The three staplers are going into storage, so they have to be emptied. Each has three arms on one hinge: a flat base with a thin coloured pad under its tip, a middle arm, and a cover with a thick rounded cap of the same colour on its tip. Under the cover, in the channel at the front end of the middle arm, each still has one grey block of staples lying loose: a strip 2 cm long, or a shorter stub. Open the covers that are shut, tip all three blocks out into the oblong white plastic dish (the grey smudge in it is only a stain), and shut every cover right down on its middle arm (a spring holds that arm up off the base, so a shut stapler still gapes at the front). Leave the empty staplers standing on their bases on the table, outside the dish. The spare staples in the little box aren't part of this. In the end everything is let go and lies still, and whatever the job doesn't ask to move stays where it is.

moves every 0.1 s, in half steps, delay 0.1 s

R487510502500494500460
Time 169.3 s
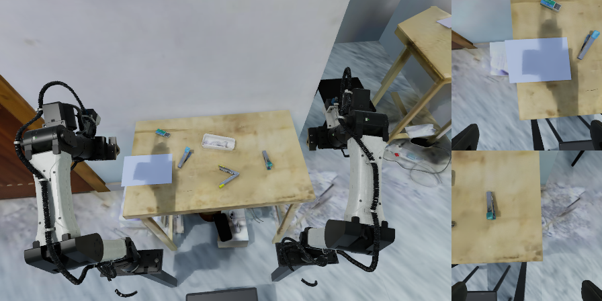C556 R576657367496588547600501505094 L400656357498588548600500504094

R474520505499488498460
R452536508499480498463
R437540512500472497483
R435538516505472496491
R436534517508472497500
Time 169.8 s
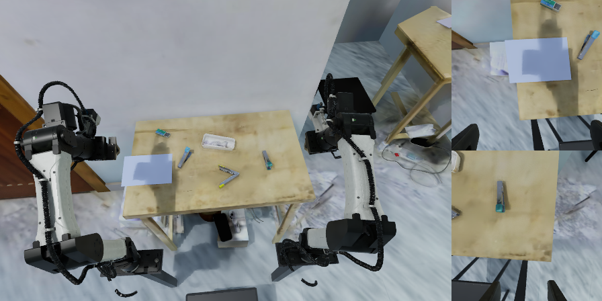C556 R566667367490591540598503519038 L400656357498588548600500504094

R437534519509472496500
R434534519509470496500
R453520517510478497500
R451522518510476497500
R447530522509474496500
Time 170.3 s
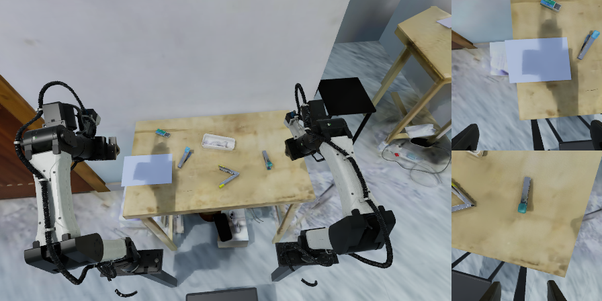C556 R554675369484591537594502535038 L400656357498588548600500504094

R434542521506468495500
R447534519505474496500
R449538522505476496500
R444540522503474498500
R431550521502468496500
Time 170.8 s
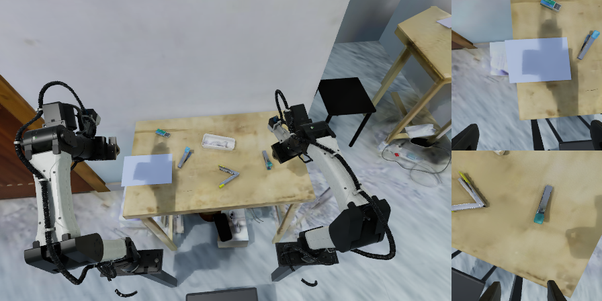C556 R542683370479592535586500551038 L400656357498588548600500504094

R444540519502474496500
R445540520503474498500
R443540520503472498500
R430550519502466499500
R443544514500472497500
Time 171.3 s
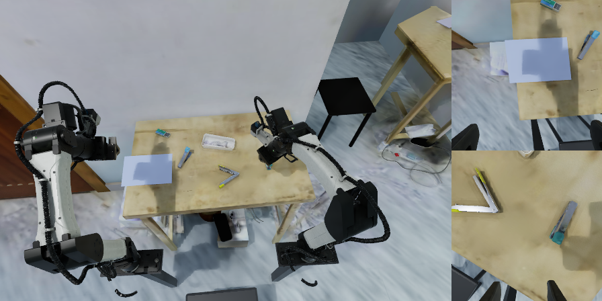C556 R530692373476593529576499566038 L400656357498588548600500504094

R443544514502472499500
R436542515501470502500
R423550514500464500500
R437542512498470501500
R435536513500470503500
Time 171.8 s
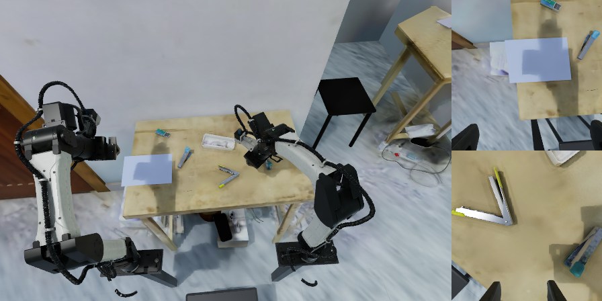C556 R520703374475594522563499578038 L400656357498588548600500504094

R430530519504470505500
R422532523504468505500
R431524518502472506500
R445520516503478508500
R455516516503482508500
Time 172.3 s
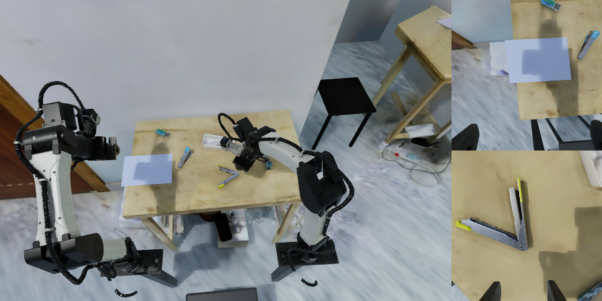C556 R510711376474595516551499586038 L400656357498588548600500504094

R456518515503484508500
R458520511502484506500
R463516510502486506500
R467510509502488506500
R473502510502490506500
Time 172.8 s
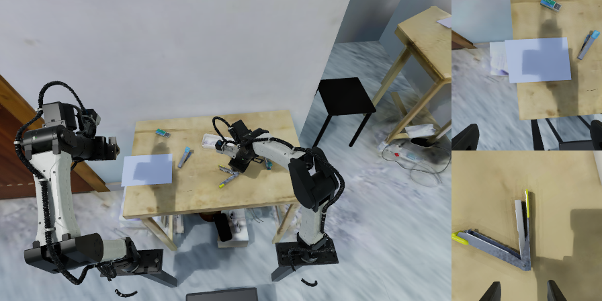C556 R506717377473595515545499589038 L400656357498588548600500504094

R474502509502492506500
R476504508502494506500
R478508507502494506500
R479512505500494507500
R482512503499494506500
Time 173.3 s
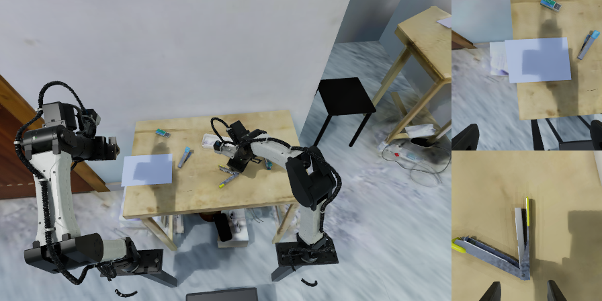C556 R504718378471594516544498590038 L400656357498588548600500504094

R484510499498494504500
R488510497497494502500
R489508496497494502500
R489508496497496502500
R489506496498496504500
R489506496498496504500
R489506496497496502500
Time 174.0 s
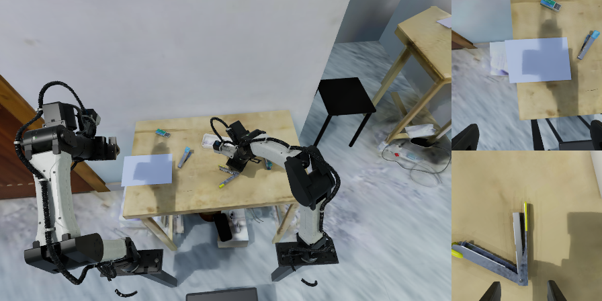C556 R504718379471594517544498590038 L400656357498588548600500504094

R491508494497496502500
R490508493497496502500
R490508493497496502500
R490508493497496502500
R492508493497496502500
R492508493497496502500
R492508493496496501500
R492508493496496501500
R492508493496496501500
R494506495496496501500
R494506495
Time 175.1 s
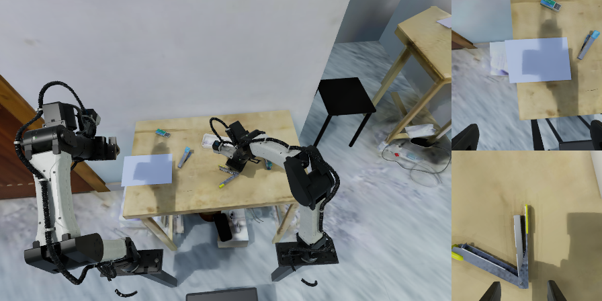C556 R503718379470594517544498590038 L400656357498588548600500504094

R495504496
R495500496
R495498496
R495498496
R495500496
R496500498
R496508498498498501495
R494516499498498501495
R490532500
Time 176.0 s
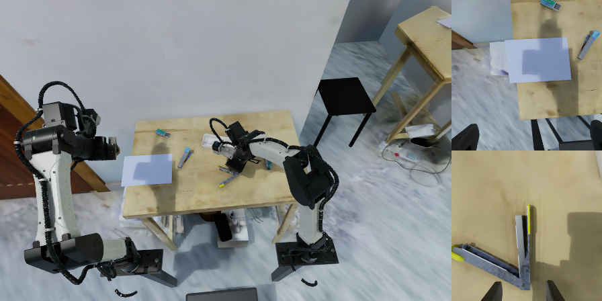C556 R503719378470594516543498590034 L400656357498588548600500504094

R490544500
R492548499
R492542499
R493532500
R491526502
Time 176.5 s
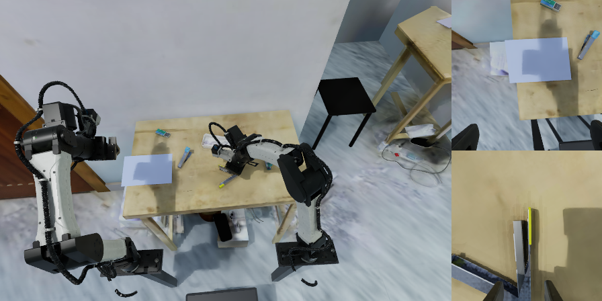C556 R502726379471594515543499590034 L400656357498588548600500504094

R494526499
R493526498
R496522495
R496520495
R495520496
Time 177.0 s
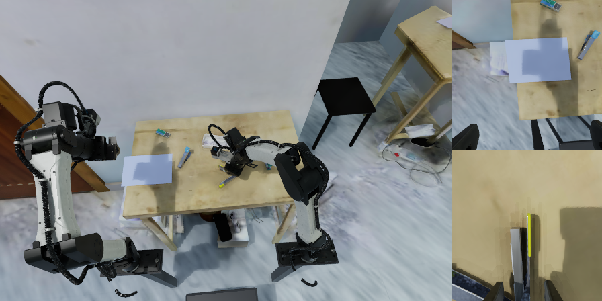C556 R501729379470594516543498590034 L400656357498588548600500504094

R496520495
R498516494
R500512493
R501510494
R501510494
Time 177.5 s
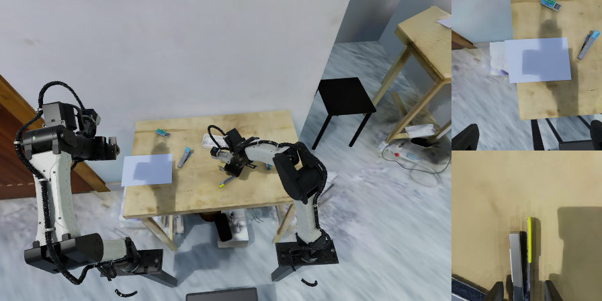C556 R501730380470594516542498591034 L400656357498588548600500504094

R501510494
R501510494
R501510494
R501510494
R501508494
R500504497
R500502497
R501502494
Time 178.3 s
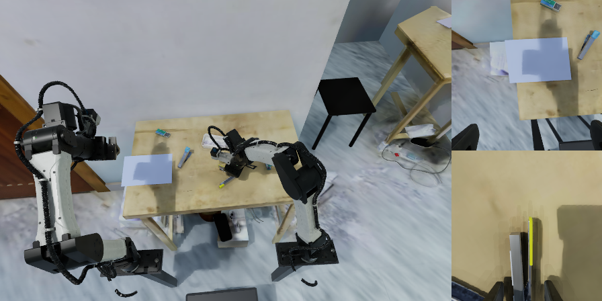C556 R501731379470594516542499591034 L400656357498588548600500504094

R500502497
R500502497
R502502496
R502502496
R502502496
R502502496
R502500496
R502500496
R502500496
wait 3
R500502497498500501491
R500502497498500501491
R502502499500500500488
R501502502500500500493
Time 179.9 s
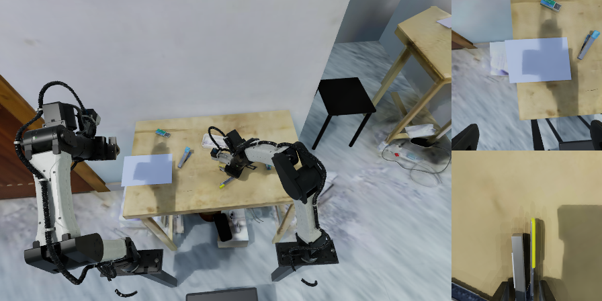C556 R501732379469594514542500591020 L400656357498588548600500504094

R501502502500500500492
R501502504500500500495
R502502503500500500493
R502502503
R501504502500500500494
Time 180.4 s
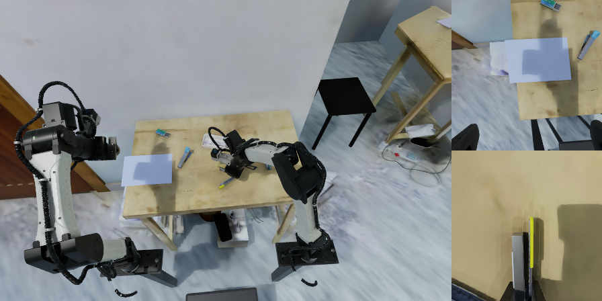C556 R501732378469594514542500591011 L400656357498588548600500504094

R501504502
R501502502
R502504503
R502504503500500500504
R502504503500500500490
R501504502
R501500502
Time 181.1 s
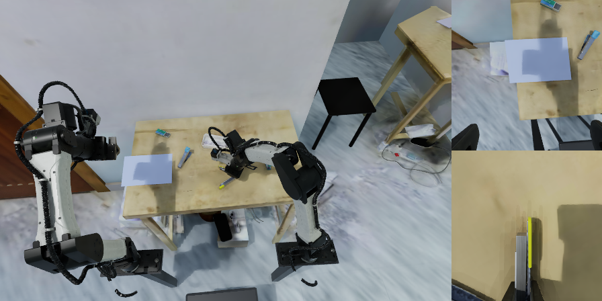C556 R501732378469594514542500591011 L400656357498588548600500504094

R500496503
R500478503
R500460503497500502490
R500436503486500508490
R495410504477500512490
R495410506478500514490
R501426502477500512490
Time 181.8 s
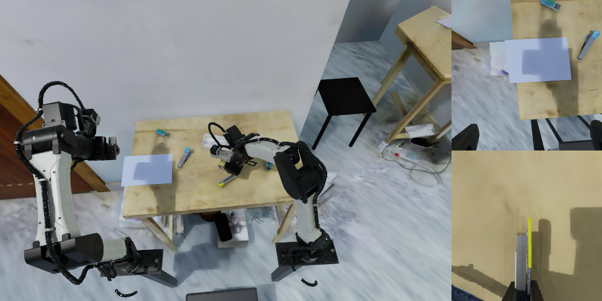C556 R499722381464593508543509590011 L400656357498588548600500504094

R508458487479498505490
R510478483484496502490
R506486488490496500490
R505486496494496499490
R503486500
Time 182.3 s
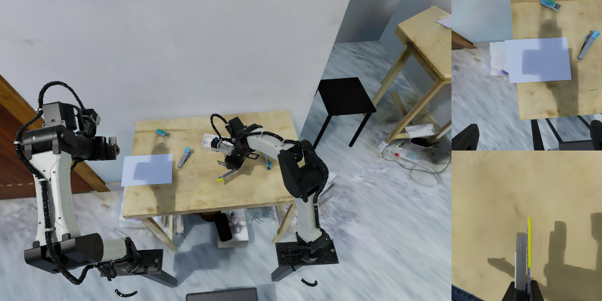C556 R500720378463593501542516589011 L400656357498588548600500504094

R501482504
R502482506
R500480507
R500480507
R500480507
R500482507
R500482507
R500482507
R500482507
R500482507
R500484507
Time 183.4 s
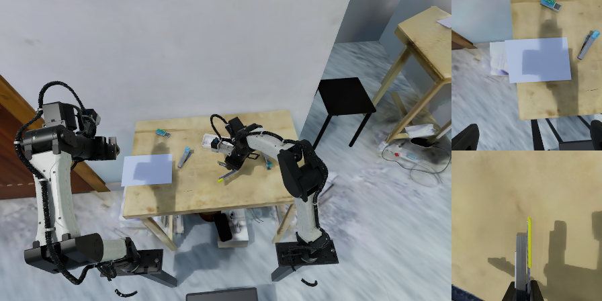C556 R500719378463593500541516590011 L400656357498588548600500504094

R502490503
R503496500
hold
hold
hold
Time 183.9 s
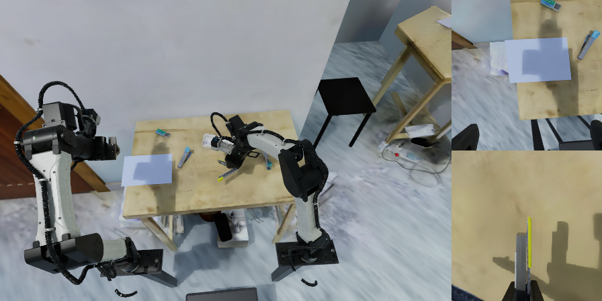C556 R500718379463593500541516590011 L400656357498588548600500504094

hold
R502492509501504502490
R500488517
R502478543500512500490
R503468565502518499490
R506478552499516498490
R512484551499520496490
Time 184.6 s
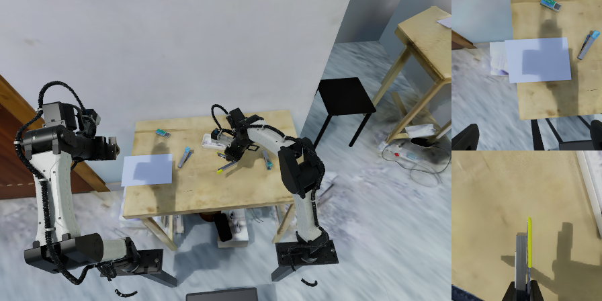C556 R499713389461592505545514588011 L400656357498588548600500504094

R513492555498524494490
R512494563500524493490
R516500575503528490490
R520506577503530488490
R518512569503528488490
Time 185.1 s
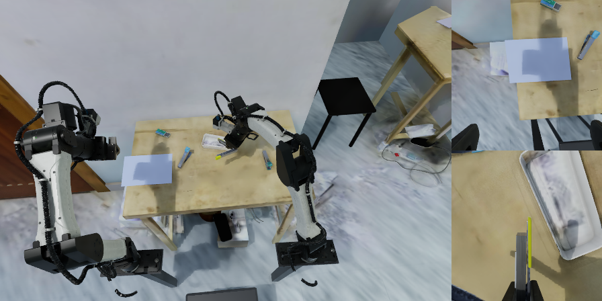C556 R500711404462592512556512582011 L400656357498588548600500504094

R518518561505526486490
R518520551507524485490
R514518547507522485490
R514520539514518482490
R515522531521516477490
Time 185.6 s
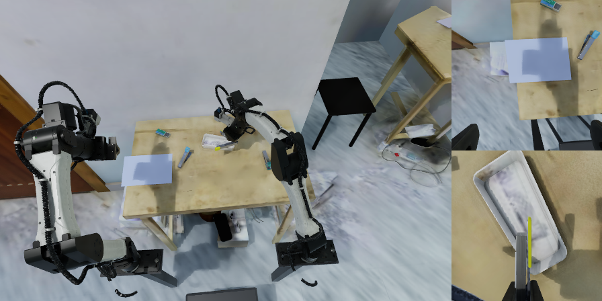C556 R501714411468593517563507577011 L400656357498588548600500504094

R512524523527512473490
R507522520535510469490
R497504520543508471490
R493480525550506473490
R495448536557506476490
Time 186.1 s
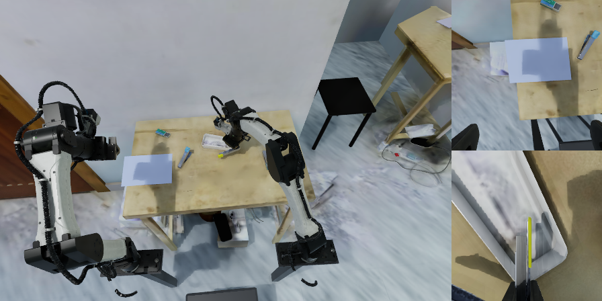C556 R504727409488597523563490577011 L400656357498588548600500504094

R496424545562508477490
R499420543561508478490
R500424537558506477490
R502428533551506482490
R502428533545506487490
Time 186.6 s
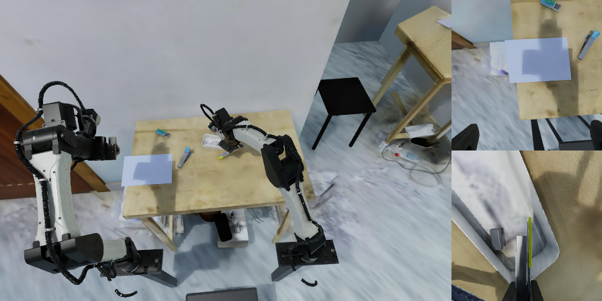C556 R503724411503590543558463573011 L400656357498588548600500504094

R502430533538506492490
R501432529533506498490
R501434524530506500490
R498436521527504503490
R495438521526504501490
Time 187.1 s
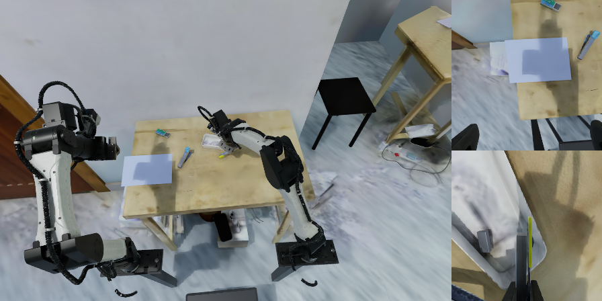C556 R504723412506588548557458571011 L400656357498588548600500504094

R494438519524504502490
R496438518524504502490
R494440519524504502490
R494440519524504502490
R494440519524504502490
R494440519524504502490
R494440519524504502490
R495444516522504503490
R497458512517504503490
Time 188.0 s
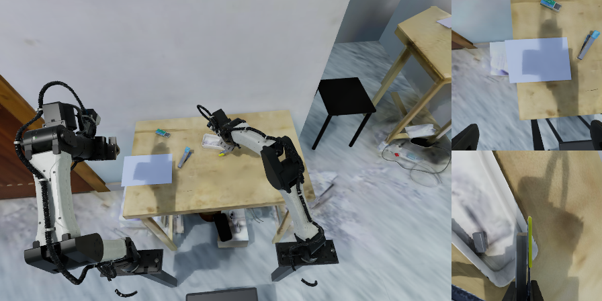C556 R503716414505584555557453567011 L400656357498588548600500504094

R502482509508502501490
R504502505
R504508502
R504508502
R504508502
R504508502
R504508502
R504508502
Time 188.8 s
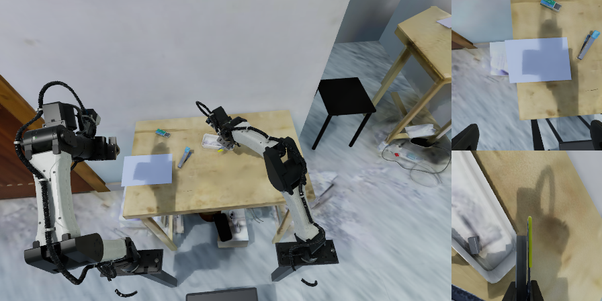C556 R503714415505582557558451565011 L400656357498588548600500504094

R503506500
R501504502
R500504500
R501504502
R500498500500502503490
R499490498
R492482493493504515490
R486476488491506524490
R476474481484508539490 L508504501502500503460
R472472476480510550490 L518508504506500505460
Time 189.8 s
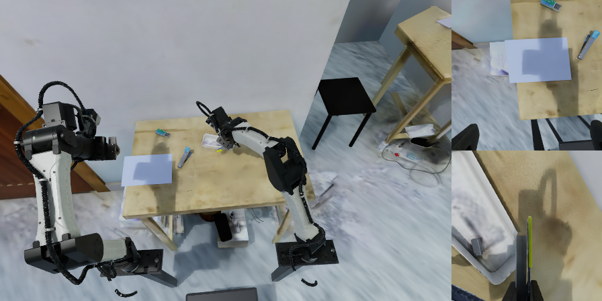C556 R501714414501583555561456565011 L400657357498588548600500504075

R473476473476510555490 L542520509515500514479
R475484469474510556490 L561522512527500520500
R477494472476508545490 L547508513530496517500
R472496476478508544490 L541500522539490516500
R466490481480508547490 L541504532545486517500
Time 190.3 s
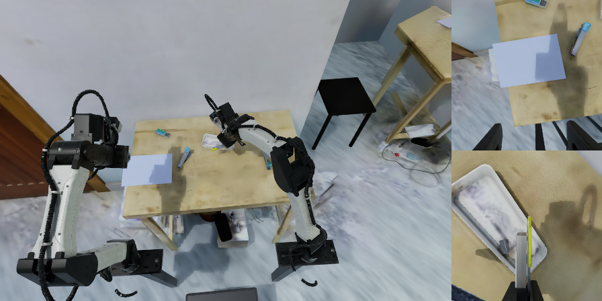C556 R498712410481587546574482565011 L413664357493583556599510498055

R469488481483506545490 L548512532542488516500
R470482483483508547490 L552506534547486510500
R465476483482508550490 L548500539555480507500
R466474488486506548490 L543496535554482502500
R463474487484506549490 L548494534556482496500
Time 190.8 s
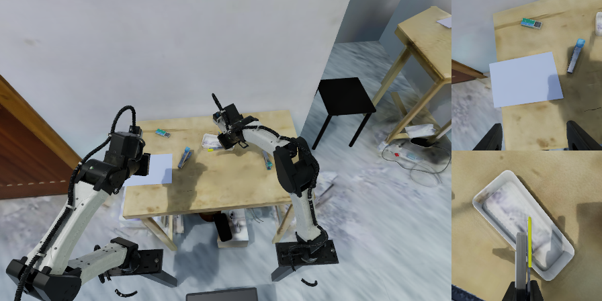C556 R495712406465585539579504561011 L428673360488569571598520497055

R461474484484506552490 L550490538560480490500
R465474486486506548490 L545486531554482490500
R464472485482506550490 L553486531555482484500
R461466487483506555490 L555486534558482477500
R463466490486504548490 L549490529551484478500
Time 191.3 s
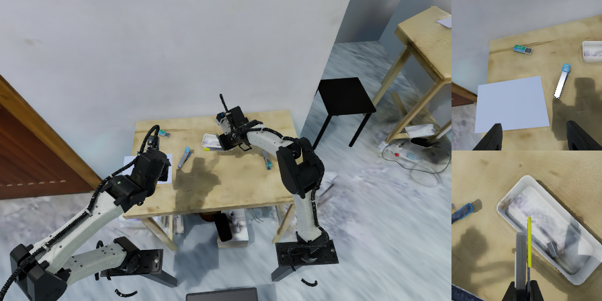C556 R491712403449579534579527555011 L440678363488549586599517504055

R463464487485504551490 L553494528550484473500
R461462487483506555490 L560494530552484469500
R466464488486504548490 L551492525546486471500
R463462490486504552490 L554494522544488465500
R460458490486504555490 L558488524548486457500
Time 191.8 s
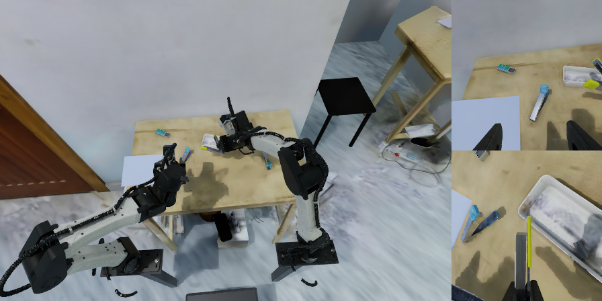C556 R488712401436570531575547547011 L451682367490533594599507508055

R466458491488502548490 L547488517540490463500
R466454491486502552490 L552496516539490459500
R463448490487504557490 L556490516542490449500
R468454491490502550490 L546490511535492457500
R468452491490500550490 L542494509530494456500
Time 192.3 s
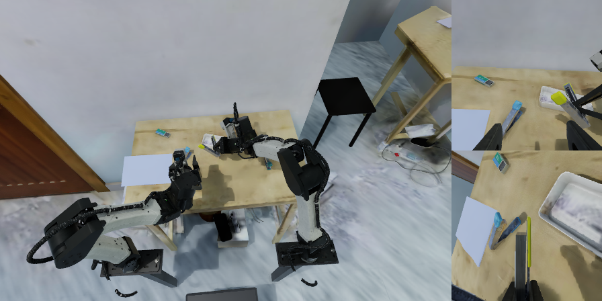C556 R484712397423556530563569536011 L465688371493516599599487509055

R467448492491500549490 L536484511530492453500
R468454491492498546490 L538492512527494455500
R473460490492498540490 L533492518523496463500
R474462492495496536490 L524476522519496466500
R477470489495494531490 L519468526519496469500
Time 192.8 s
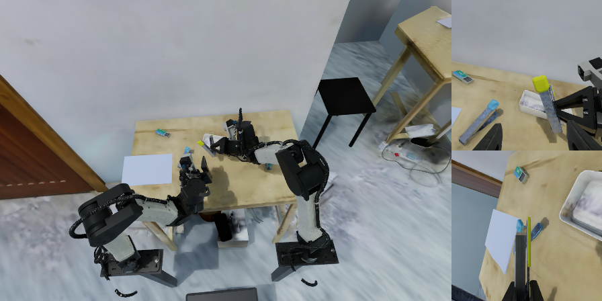C556 R481707397415541533550581530011 L471691373494507600595470508055

R480478490496492525490 L516472525515496474500
R482484489495492521490 L511482522510498480500
R484492489496492515490 L505486524508498484500
R487498489496492511490 L501488524506498488500
R489502488496490508490 L502490526504498489500
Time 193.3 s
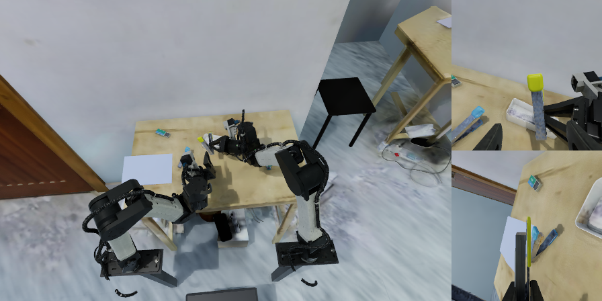C556 R481705398413535534545585529011 L472690376492503600593464508055

R489504488496490508490 L503492525504500492500
R489504488496490508490 L507492520504502492500
R489506488496490508490 L508494514502502493500
R491506487496490505490 L509494508502502493500
R491508487496490505490 L509494508502502493500
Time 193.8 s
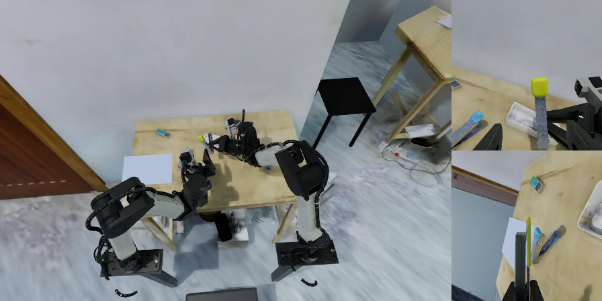C556 R480704398412534534544585529011 L472689378491502600592462509055

R491508487496490505490 L506496508502502493500
R491508487496490505490 L506496508502502493500
R491508487496490505490 L508496507504502495500
R491510487496490505490 L508496507504502495500
R491508487496490505490 L506496508504502495500
R492510489495492504490 L506494508
R493512490495492504490 L506494508
R493512490495492504490 L506494508
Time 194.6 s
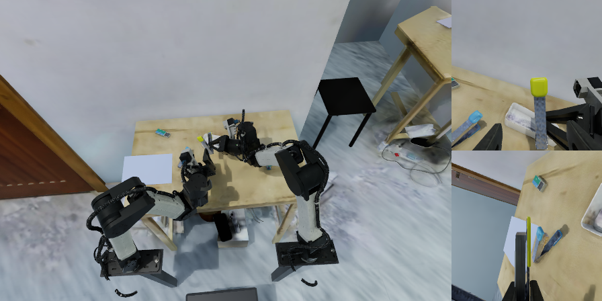C556 R480703397412533533543585529011 L472689378491502600592462509055

R494512492495492504490 L506494508
R494512492495494504490 L506494508
R492512493497494502490 L506494508
R492512493497494502490 L506494508
R495514494497494502490 L505496506
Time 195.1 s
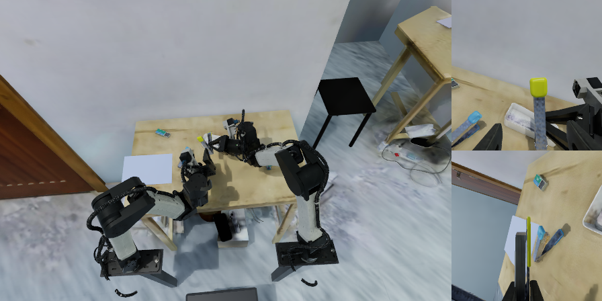C556 R480703397411533532542586529011 L473689379492502600592461508055

R495514494497494502490 L504496505
R494512495497494502490
R494514495497494502490
R495514494497494502490
R495514494497494502490
R495514494497494502490
R492514493497494502490
R494514492497494502490
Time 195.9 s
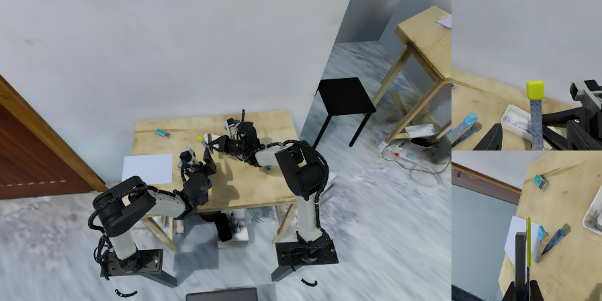C556 R480703397411532532542586530011 L473688379492501600591460507055

R495514494496496501490
R496516495496496501490
R496516495496496501490
R498512497 L500500507497502500500
R499508498497498500490 L499498516
R500506500 L499496533497504500500
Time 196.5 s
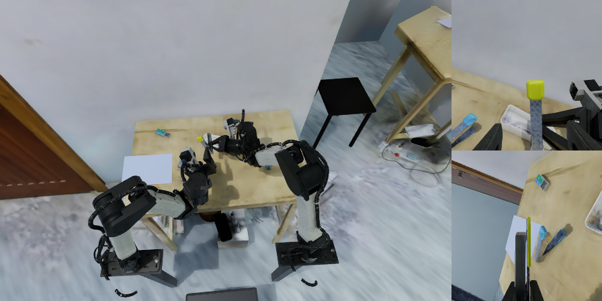C556 R480703397411532532541586530011 L473688380493501600591459507055

R500504500499500498490 L500500540496506501500
R500502500 L503504538494508502500
L505512531491508504500
L508516524492508506500
L508518521492506506500
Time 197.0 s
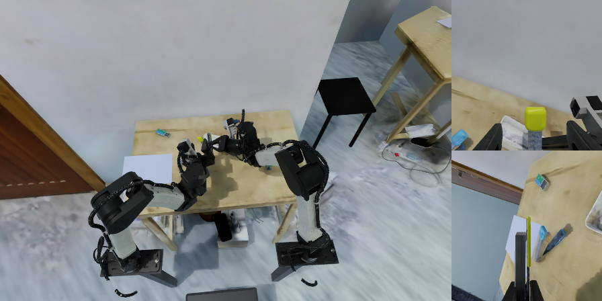C556 R480703397411532532541586530011 L472685389495501600590456505055

L507520520492504506500
L506516518492504506500
L506514511494502505500
L503514510494502505500
L504516512494502505500
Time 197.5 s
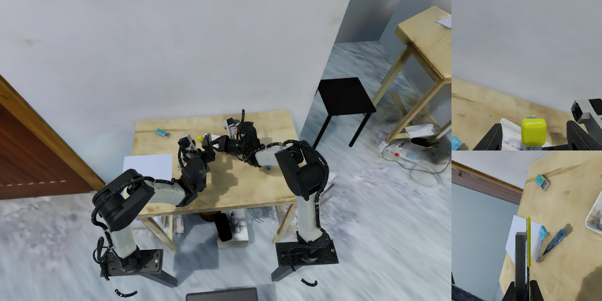C556 R480703397411532532542586530011 L473686391496502600590456504055

L500514510494502505500
L502514506495500504500
L501514502495500504500
L503512500496500505500
R500496503 L502510499
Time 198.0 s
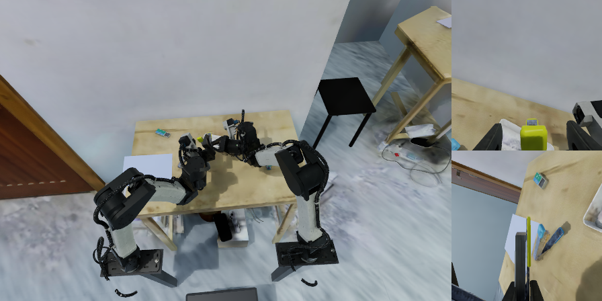C556 R480704396411533532542586529011 L473687393496502600590457505055

R500496503 L502508499
R500496503 L502508499
R498496501 L502506499
R498496501 L502506499
R497496502 L502506499
R500496503 L502506499
R500496503 L502506499
R500496503 L502506499
R497496502 L502506499
R497496502 L502506499
R498496501 L502504499
R500496503
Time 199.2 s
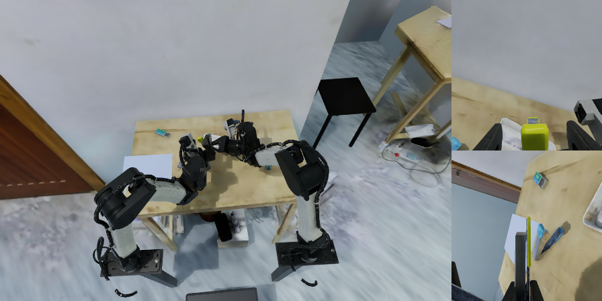C556 R480704396411533532542586529011 L473688393496503600591458505055

R500496503
R500496503
R498496501
R498496501
R497496502
R500496503
R500496503
R500496503
R497496502
R498496501 L499500498500500500460
R498496501 L499500498500500500460
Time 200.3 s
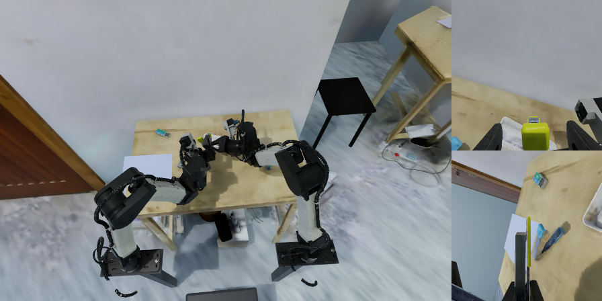C556 R480704396411533532542586529011 L473688393496504600591458505028

R500496503 L500500500500500500465
R500496503 L500500500500500500481
R500496503 L500500500500500500481
R497496502 L500500500500500500481
R497496502
R498496501
R500496503
R500496503
R500496503501500502515
R500496503501500502515
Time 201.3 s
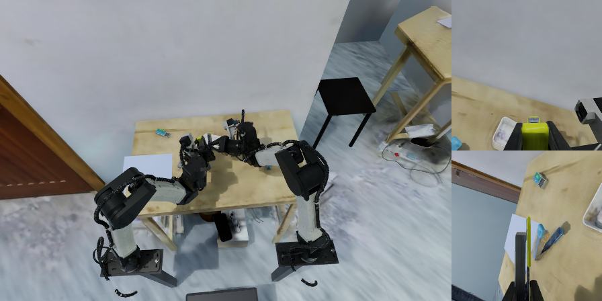C556 R480704396411533532542586529018 L473688393496504600591458505020

R515490497501500502513
R528486491
R556478481502500499500
R579472472
R566478471500498497500
